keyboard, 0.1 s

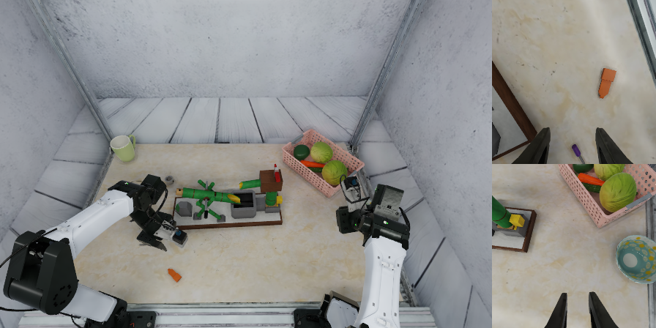R 288 680 388, -11 75 66, 98 0 17, 21. L -250 779 339, 28 95 -13, -41 -1 -91, 46. Camera 881, 0 76 65, 100 0 0

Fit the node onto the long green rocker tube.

L> a2 f8 s9 e2
